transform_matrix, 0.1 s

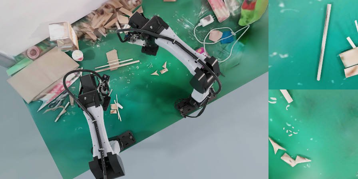R 311 -133 166, -2 -4 -100, 73 -69 1, 40. L 218 179 113, 3 -5 -100, -73 -68 1, 30. Camera 87 71 1225, 9 -5 -99, -48 -88 0
right matrix: 0.686 0.728 -0.019 0.311 0.727 -0.686 -0.035 -0.133 -0.039 0.011 -0.999 0.166; gripper: 0.040
left matrix: 0.679 -0.734 0.034 0.218 -0.732 -0.680 -0.050 0.179 0.059 0.009 -0.998 0.113; gripper: 0.030

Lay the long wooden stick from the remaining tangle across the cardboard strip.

right matrix: 0.727 0.686 -0.003 0.300 0.686 -0.727 -0.002 -0.149 -0.004 0.000 -1.000 0.183
left matrix: 0.627 -0.779 0.000 0.212 -0.779 -0.627 -0.014 0.175 0.011 0.008 -1.000 0.097
